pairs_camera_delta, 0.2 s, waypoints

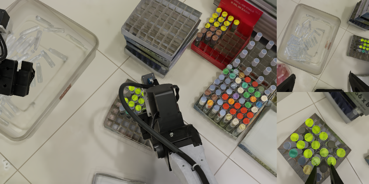R 36 53 910, -17 -19 97, 95 -30 11, 21. L -262 -45 713, 10 -13 99, 98 21 -7, 92. Camera 970, 0 -34 -94

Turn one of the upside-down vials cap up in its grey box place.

R: position x=+0 y=+3 z=+7 rotation rx=-0.1 ry=+0.0 rz=+0.0 grip=-1 | L: position x=+0 y=+0 z=+0
